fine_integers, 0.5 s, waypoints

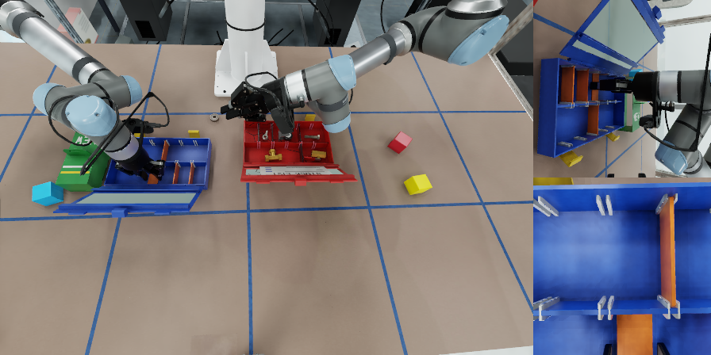R 474 -318 19, 0 0 -100, 4 100 0, 43. L 381 -51 217, -1 -91 -42, 0 -42 91, 25. Camera 803 7 704, -41 7 -91, 5 100 5
47396,-31774,1873,-630,-31392,-7,4338,38099,-5061,21696,20090,-101,-68,2467

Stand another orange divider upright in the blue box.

47359,-31763,1590,-634,-31381,18,4291,38092,-5046,21690,20097,-93,-69,2433
